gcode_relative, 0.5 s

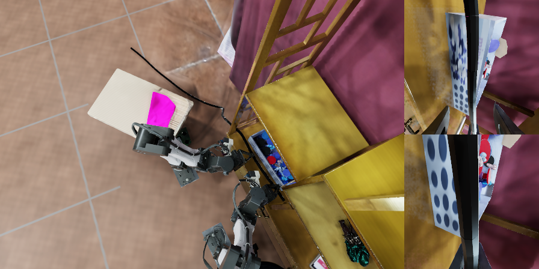R 328 -77 469, 92 4 -40, 39 13 91, 12. L 280 89 465, 90 -16 -40, 42 11 90, 51. Camera 6 -12 1526, 13 26 -96, 90 -44 0

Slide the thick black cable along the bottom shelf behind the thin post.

T1 G91 G1 X-0.3 Y-0.2 Z0.6 A0.1 B-0.1 C0.1 S0.2
T2 G91 G1 X22.1 Y-2.9 Z-11.0 A0.5 B-5.3 C0.9 S40.3
